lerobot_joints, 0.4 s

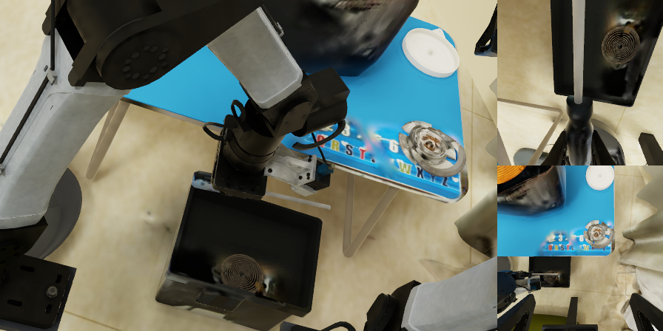R joints -12 77 97 -84 -5 -11, 276 -274 580, 45 0 -89, -1 -100 0, 95. L joints -52 109 61 -34 -7 36, 230 -34 269, 18 -3 -98, -98 -4 -18, 25. Camera -297 109 988, 61 -18 -77, 12 -94 31
{"right_j1.pos": -11.9, "right_j2.pos": 77.3, "right_j3.pos": 97.0, "right_j4.pos": -83.8, "right_j5.pos": -5.2, "right_j6.pos": -10.7, "right_grip.pos": 100, "left_j1.pos": -52.3, "left_j2.pos": 109.3, "left_j3.pos": 61.3, "left_j4.pos": -34.1, "left_j5.pos": -7.0, "left_j6.pos": 35.7, "left_grip.pos": 27}

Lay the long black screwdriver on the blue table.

{"right_j1.pos": -11.9, "right_j2.pos": 77.3, "right_j3.pos": 97.0, "right_j4.pos": -83.8, "right_j5.pos": -5.2, "right_j6.pos": -10.7, "right_grip.pos": 100, "left_j1.pos": -43.7, "left_j2.pos": 96.7, "left_j3.pos": 64.9, "left_j4.pos": -53.8, "left_j5.pos": -4.5, "left_j6.pos": 14.6, "left_grip.pos": 0}
